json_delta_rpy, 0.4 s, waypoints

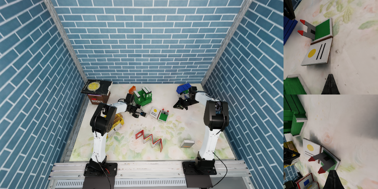R 430 -223 73, 16 66 -74, -9 -73 -67, 0. L 381 23 50, 2 -81 -58, -76 37 -54, 0. Camera -130 60 895, 65 -1 -76, -1 -100 1

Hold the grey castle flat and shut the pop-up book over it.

{"right": {"position": {"x": -9.4, "y": 6.2, "z": -0.4}, "rotation": {"roll": 2.6, "pitch": 3.5, "yaw": 0.3}}, "left": {"position": {"x": 14.9, "y": -5.9, "z": -4.2}, "rotation": {"roll": 0.5, "pitch": -2.6, "yaw": 2.0}}}
